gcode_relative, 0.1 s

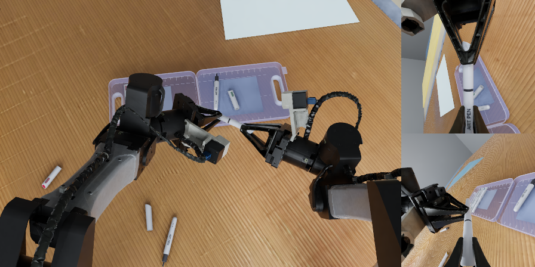R 365 -102 116, 56 82 -10, 52 -45 -73, 12. L 400 -41 115, 29 -84 -45, -51 27 -82, 11. Camera 76 22 798, 39 -4 -92, -10 -99 0

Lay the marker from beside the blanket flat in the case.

T1 G91 G1 X1.6 Y3.2 Z-0.1 A0.0 B0.0 C0.0 S0.0
T2 G91 G1 X-3.8 Y-5.9 Z0.9 A0.0 B0.0 C0.0 S0.0
